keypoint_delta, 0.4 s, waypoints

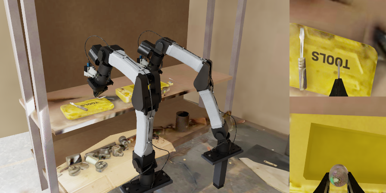R 12 434 1277, -29 89 36, 77 -1 64, 27. L -223 426 1086, -37 87 33, 69 1 72, 2. Camera 932, 0 37 93, 100 0 0

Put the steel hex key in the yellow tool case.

R514490502492491512484493505 L500500500497500497503500503
